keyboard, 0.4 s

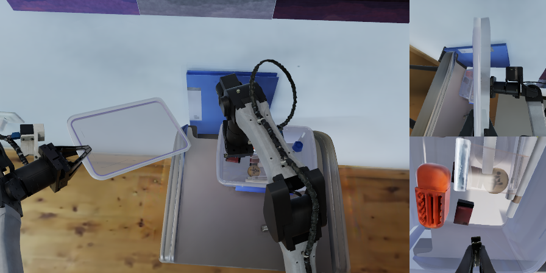R 67 830 353, -2 100 -7, 10 -7 -99, 9. L -271 665 287, 63 42 65, 40 -90 19, 9. Camera 919, -2 90 43, 100 2 0

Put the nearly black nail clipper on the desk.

R> d1 f3 s1 k1 x9 L> x9
